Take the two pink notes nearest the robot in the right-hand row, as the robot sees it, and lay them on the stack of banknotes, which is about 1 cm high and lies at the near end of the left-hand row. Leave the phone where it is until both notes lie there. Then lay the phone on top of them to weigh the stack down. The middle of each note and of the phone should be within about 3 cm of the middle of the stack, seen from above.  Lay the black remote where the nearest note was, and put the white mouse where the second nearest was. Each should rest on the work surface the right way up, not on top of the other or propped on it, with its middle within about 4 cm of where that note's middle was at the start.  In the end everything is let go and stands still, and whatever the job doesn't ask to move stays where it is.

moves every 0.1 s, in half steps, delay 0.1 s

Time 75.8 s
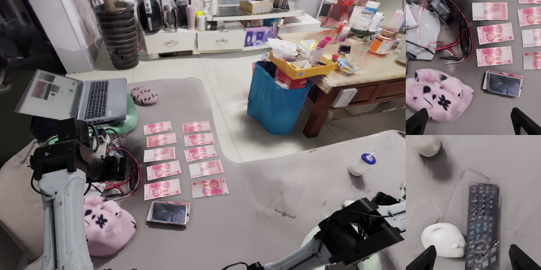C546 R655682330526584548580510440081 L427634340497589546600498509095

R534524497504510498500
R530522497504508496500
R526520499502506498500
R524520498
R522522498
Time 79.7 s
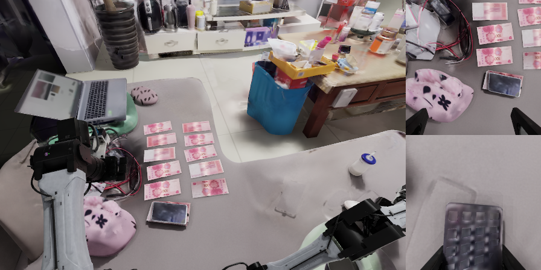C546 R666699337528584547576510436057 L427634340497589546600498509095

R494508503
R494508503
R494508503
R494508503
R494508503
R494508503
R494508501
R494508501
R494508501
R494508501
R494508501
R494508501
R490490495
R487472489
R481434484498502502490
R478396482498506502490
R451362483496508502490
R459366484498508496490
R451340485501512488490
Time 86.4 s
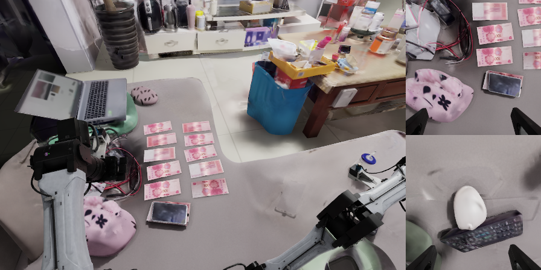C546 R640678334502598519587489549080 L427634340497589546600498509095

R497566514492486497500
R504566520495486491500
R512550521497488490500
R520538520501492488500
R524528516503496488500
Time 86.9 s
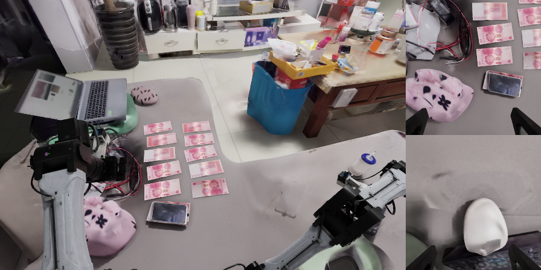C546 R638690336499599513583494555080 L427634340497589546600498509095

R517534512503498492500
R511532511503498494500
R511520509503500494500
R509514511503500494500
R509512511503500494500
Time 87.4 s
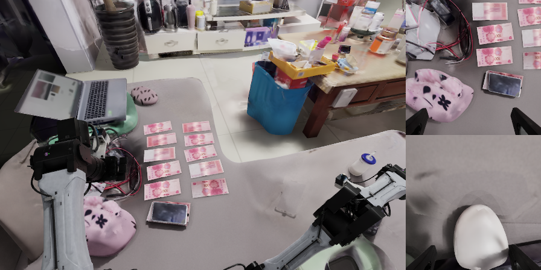C546 R639695337500599514583492555080 L427634340497589546600498509095

R505518511
R505518509
R507518509
R507514509
R505510507
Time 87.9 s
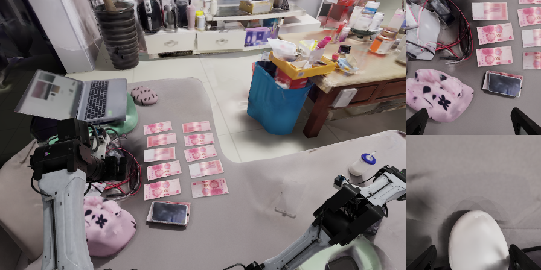C546 R639698337501599514583491556080 L427634340497589546600498509095

R503508506
R502508504
R502508504
R502508504
R500506504
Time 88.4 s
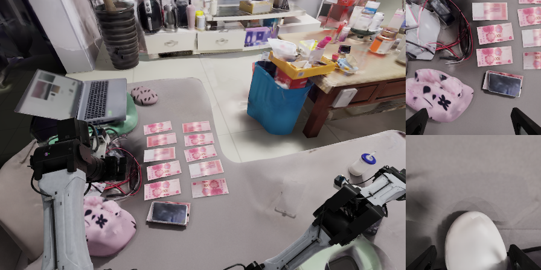C546 R639698338502599515582490556080 L427634340497589546600498509095

R500504504
hold
hold
hold
hold
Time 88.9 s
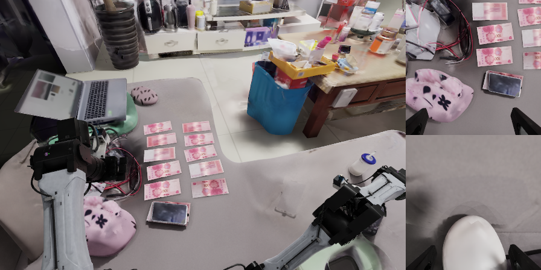C546 R639699338502599515582490556080 L427634340497589546600498509095

R500502498498500500495
R500500498498500500495
R500500498500500500491
R500500500500500502491
R498500500500500502491
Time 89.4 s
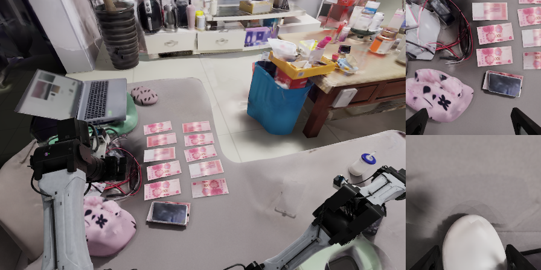C546 R640699338503599514582490556069 L427634340497589546600498509095

R500500500500500502491
R500500500500500500491
R500500500500500500491
R500500500500500500491
R500500500500500500491
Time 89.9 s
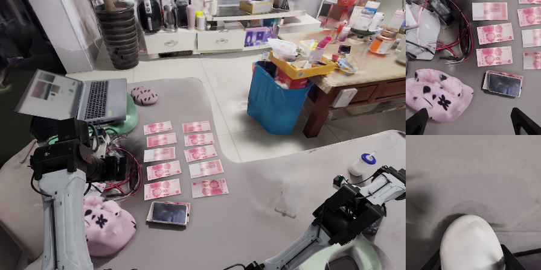C546 R640699338502599514582490556057 L427634340497589546600498509095

R500500500500500500495
R500500500500500500495
R500500500500500500495
R500500500500500500506
hold
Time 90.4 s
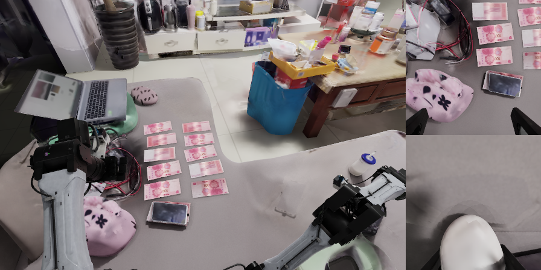C546 R640699338502599514582490556057 L427634340497589546600498509095

hold
R496486502
R494470501500498500500
R489450505500492500500
R487434507500488500500
R475434508498484500500
R461442506496482504500
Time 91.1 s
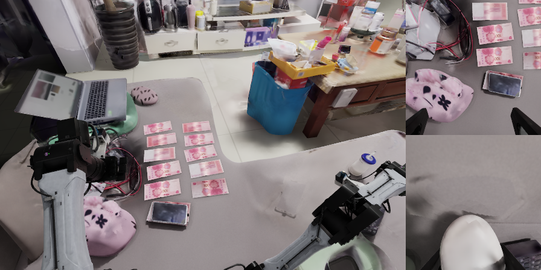C546 R639690339503599515581489558057 L427634340497589546600498509095

R433458505493478505500
R419458506494476501500
R435462504496480498500
R435466506498480496500
R437478506501480494500
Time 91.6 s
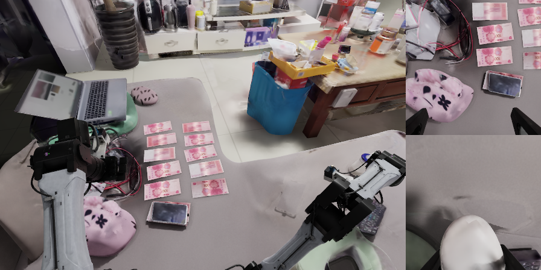C546 R626684342498599511574494567057 L427634340497589546600498509095

R446492501498484496500
R443488506501482494500
R441486512501480492500
R449490507501482494500
R443488506501480492500
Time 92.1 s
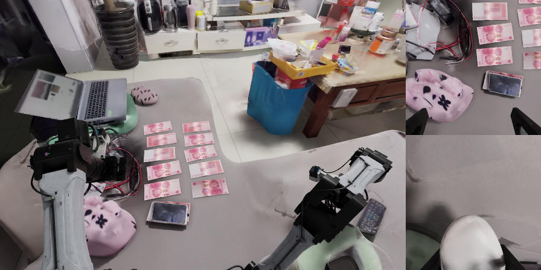C546 R611684342495600508567498575057 L427634340497589546600498509095

R439490506501480492500
R440494500499482494500
R433492505501480494500
R431496505501478494500
R421500502499478494500
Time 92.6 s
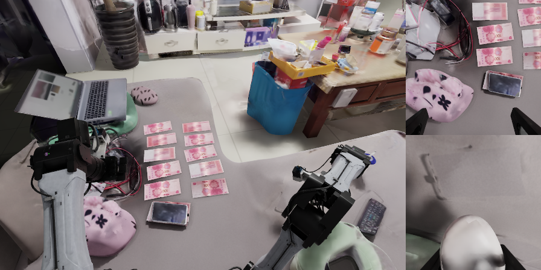C546 R597683342495600506558498582057 L427634340497589546600498509095

R445498503501482494500
R445498503501484494500
R442502500501484494500
R424506496498480496500
R442502500500484496500
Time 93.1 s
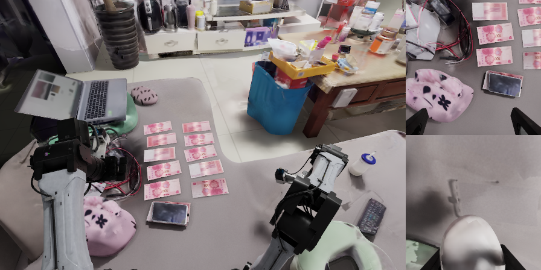C546 R583683343495600503546499589057 L427634340497589546600498509095

R443500502500486496500
R440504500498486496500
R424508495496484496500
R438506498498488496500
R442504498500490496500
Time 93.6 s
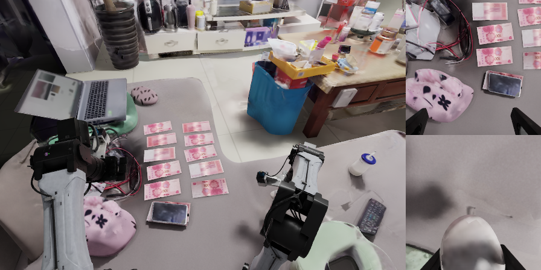C546 R567684343496600501533501594057 L427634340497589546600498509095

R440506498500490496500
R426510495498486496500
R440506498498488496500
R442506496498490496500
R440508496498490496500
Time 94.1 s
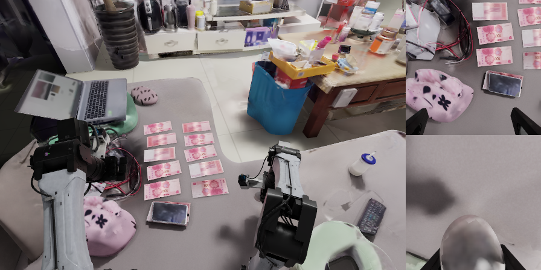C546 R555684344497600499524501597057 L427634340497589546600498509095

R424510493496486496500
R442508496498490498500
R444506496500490496500
R440508494498490496500
R422510494498486496500
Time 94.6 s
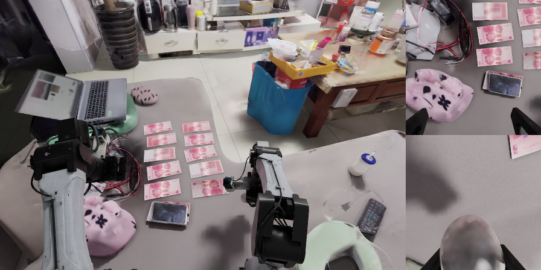C546 R541685343499600497514503599057 L427634340497589546600498509095

R440508496498490498500
R444510494498492498500
R442510494498492496500
R424512495496486496500
R442512496496490498500
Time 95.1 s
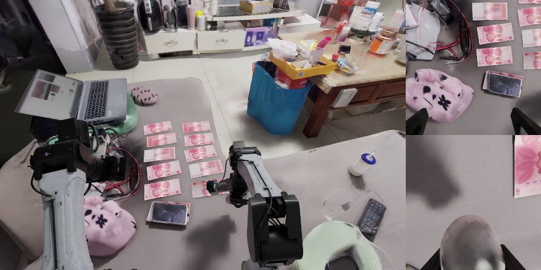C546 R525685343501600497501503600057 L427634340497589546600498509095

R446518499496492496500
R441522502496492496500
R425524505496486496500
R441518508498490498500
R462530514500492498500
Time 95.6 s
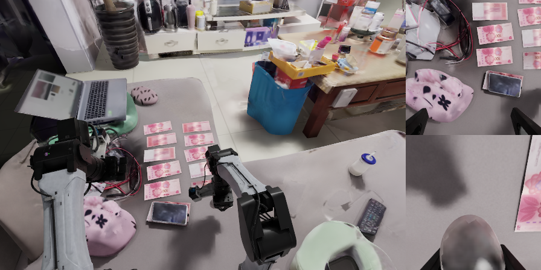C546 R511688341504600494490507599057 L427634340497589546600498509095

R477542514500494498500
R477550512500492498500
R477552506498492496500
R484546500498492496500
R494542501
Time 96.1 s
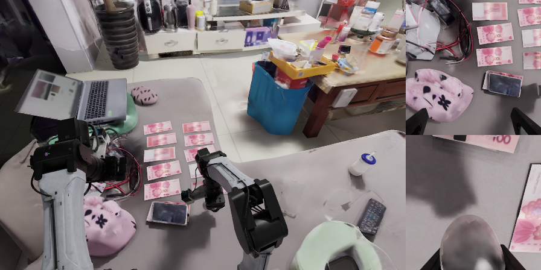C546 R507694343504600494486506599057 L427634340497589546600498509095

R500538500
R504538500
R504538498
R502536498
R502536498
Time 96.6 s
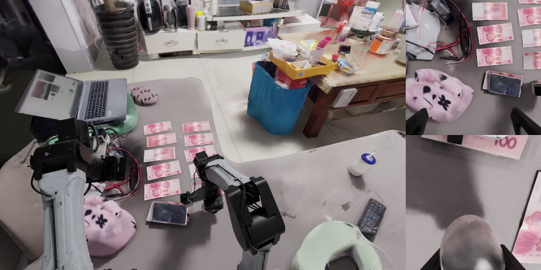C546 R507698343504600495485506599057 L427634340497589546600498509095

R502530498
R504526496
R505520494
R505520494
R505518494
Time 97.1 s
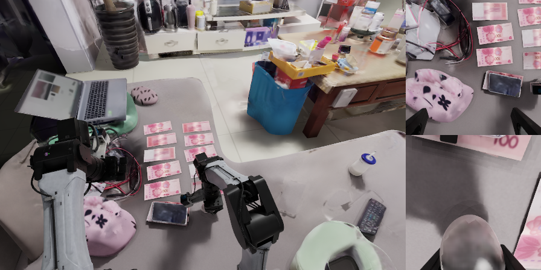C546 R506700344504600495485505599057 L427634340497589546600498509095

R505518492496498498500
R505516492
R502510496
hold
hold
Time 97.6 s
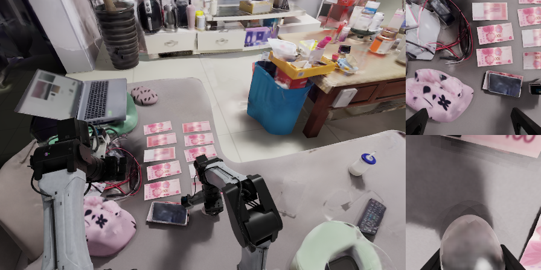C546 R507702343505600494485507599057 L427634340497589546600498509095

hold
hold
hold
R500498500500498500516
R500500500500498500516
R500500500500500500510
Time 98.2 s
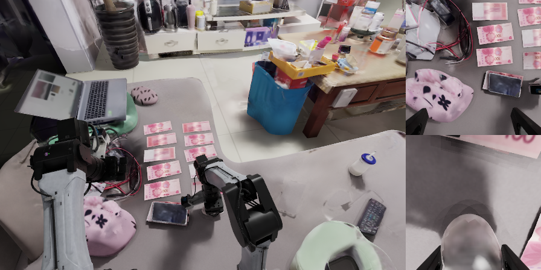C546 R507702343505600494484507599072 L427634340497589546600498509095

hold
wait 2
R500474500498506500500
R500446500498512502500
R512420501500528504500
R526404501499540508500
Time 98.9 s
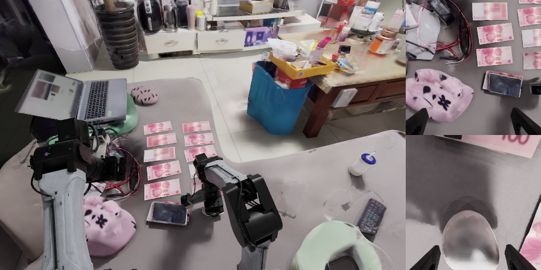C546 R507698344505600493487507599072 L427634340497589546600498509095

R553416493499548510500
R573432489499552510500
R562456484497542510500
R562470484497540510500
R564476486499538512500
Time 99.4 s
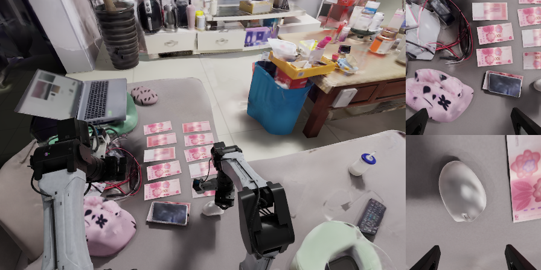C546 R519688344500600493515507599072 L427634340497589546600498509095

R554480487501534510500
R562480486501536510500
R564482486503538510500
R554484487503534510500
R561482490503536510500
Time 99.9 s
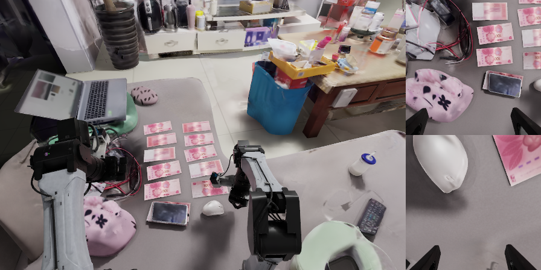C546 R535686344495600494539507592072 L427634340497589546600498509095

R563482492505538513500
R551482493505532511500
R559480496507534511500
R560478498507536511500
R552476501507532509500
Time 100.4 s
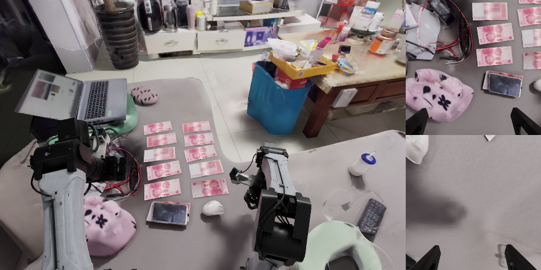C546 R548686342490599496558509581072 L427634340497589546600498509095

R564476504509536509500
R566478507509536509500
R556484506507532511500
R562486506507536509500
R564486506507538511500
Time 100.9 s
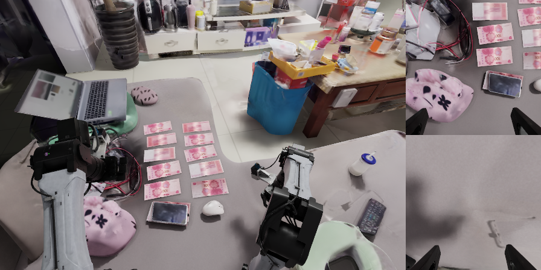C546 R562683341488599502574508566072 L427634340497589546600498509095

R554484507507534509500
R564484506507538509500
R566484507509538509500
R557484510509534509500
R566484507509538507505
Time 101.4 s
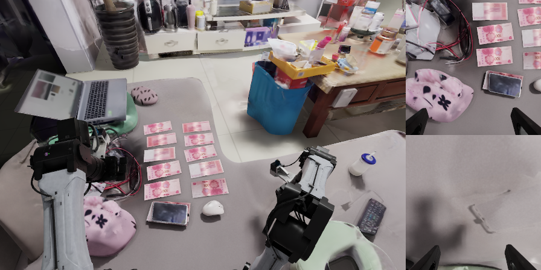C546 R577682341487599508588508548072 L427634340497589546600498509095

R567484509509540507505
R559484510509536507500
R568486507509538507500
R570486505511540507500
R562486508511536507500
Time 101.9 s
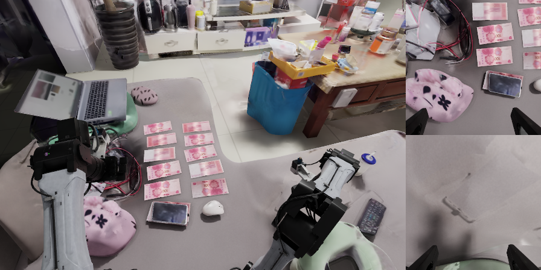C546 R590681341488598514596508527076 L427634340497589546600498509095

R568486505512540505500
R572488505512542505500
R564488506512536505500
R572490501512540503500
R574492499514542503500
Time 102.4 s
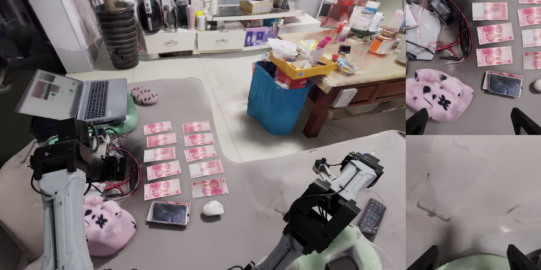C546 R604681340491598520600509505077 L427634340497589546600498509095

R568492501514536501500
R577494498514540501500
R583494498514542499500
R574492501514538499500
R577496496514540499500
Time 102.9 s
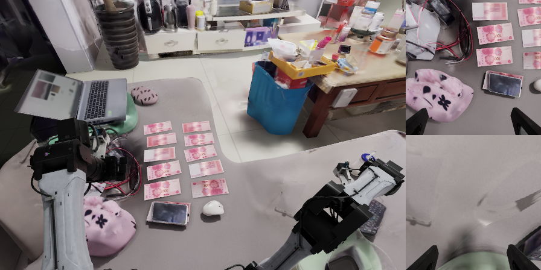C546 R617682337496597525598509482077 L427634340497589546600498509095

R583498492514542497500
R575498495514536497500
R579500490515540495500
R584500486515542495500
R577498490515538495500
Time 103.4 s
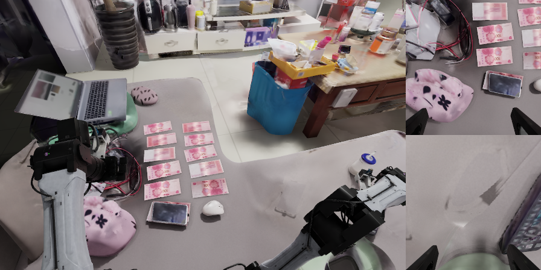C546 R629684332502596527591510460077 L427634340497589546600498509095

R580500488515538493500
R572502487513534493500
R567500491513532493500
R563498492513528493500
R555496493511526493500
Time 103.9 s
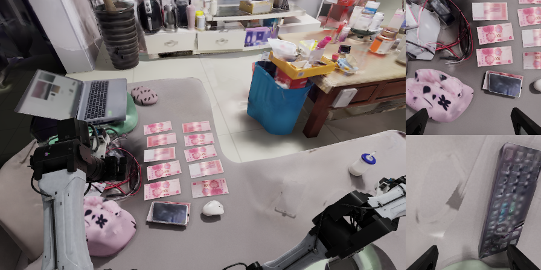C546 R640687328508595529582510443077 L427634340497589546600498509095

R549494495511522493500
R545492496509518493500
R542492498509516493500
R541494496509514493500
R539496496507514493500
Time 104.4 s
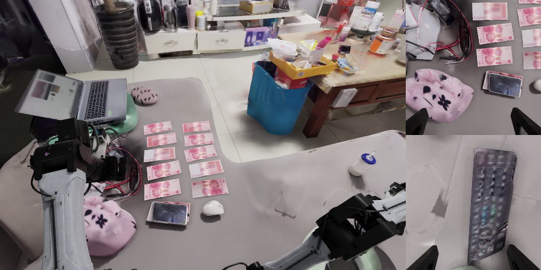C546 R645687327512595530576511436077 L427634340497589546600498509095

R539494496507514493500
R536492498507512493500
R532490499507510491500
R528490501505508492500
R524490500505506492500
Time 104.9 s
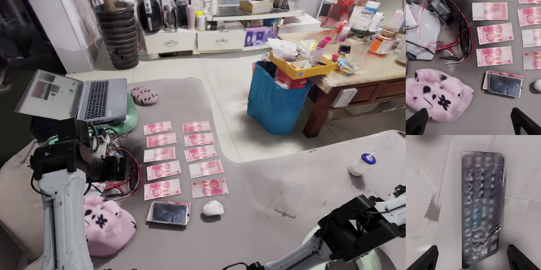C546 R647688326514594530574511433077 L427634340497589546600498509095

R522492500505506492500
R522492500505506492500
R520492500505504494500
R512494501
R508496503
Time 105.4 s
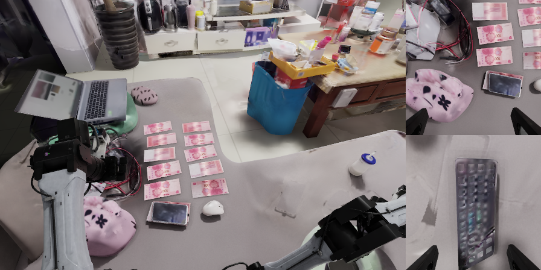C546 R649687325517594531572510432077 L427634340497589546600498509095

R502500504
hold
hold
hold
hold
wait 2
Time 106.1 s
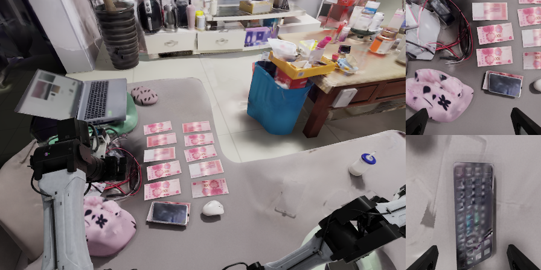C546 R650687326517593532572510432077 L427634340497589546600498509095

hold
R505520507500500498500
R509540509500498496500
R509542509
R505552509
R505548509
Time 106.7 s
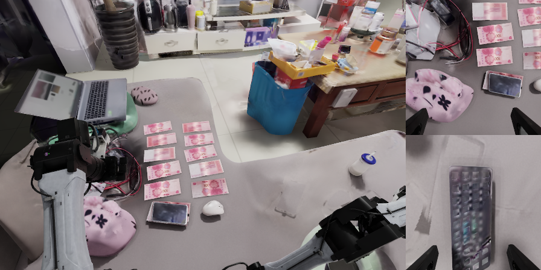C546 R652691327519593533572509432077 L427634340497589546600498509095

R501544510
R497536510
R495532510
R495530510
R495532508
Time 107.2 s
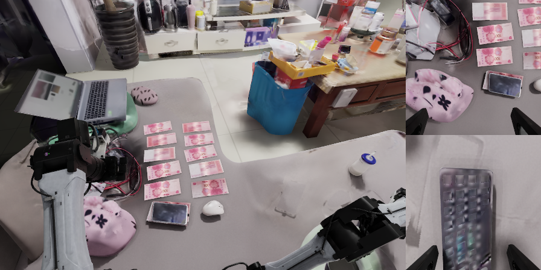C546 R654696328520592533573509432077 L427634340497589546600498509095

R493534507
R491536507
R491532507
R489526505
R490520503
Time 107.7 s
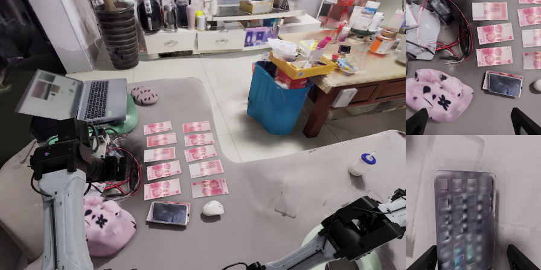C546 R654699329520592533573509432077 L427634340497589546600498509095

R488518501
R488516499
R488518499
R490514499
R494508499498500500493
